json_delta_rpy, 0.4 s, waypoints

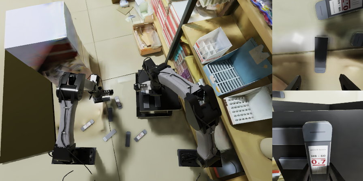R 353 -92 337, -3 0 -100, 100 5 -3, 31. L 389 278 75, 4 -8 -100, -98 -19 -2, 69. Camera 72 8 1158, 33 0 -94, 2 -100 0

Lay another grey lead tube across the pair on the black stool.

{"right": {"position": {"x": 3.8, "y": -5.3, "z": 11.4}, "rotation": {"roll": -0.6, "pitch": -0.9, "yaw": 0.1}, "grip": 0.00}, "left": {"position": {"x": -5.1, "y": -5.9, "z": -14.4}, "rotation": {"roll": -2.4, "pitch": 0.7, "yaw": -1.6}, "grip": 0.76}}
